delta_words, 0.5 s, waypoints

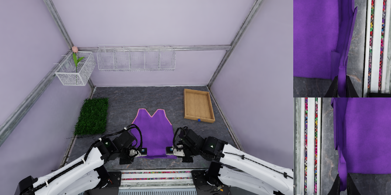R 163 700 161, -45 89 5, -2 -7 100, 11. L -79 710 155, 37 93 6, 3 6 -100, 11. Camera 790, 0 77 64, 100 0 0

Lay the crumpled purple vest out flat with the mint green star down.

R right 8 down 8 near 6 tipnear 1 tipright 2 close 11 L left 3 down 2 near 6 tipnear 2 tipleft 1 close 11
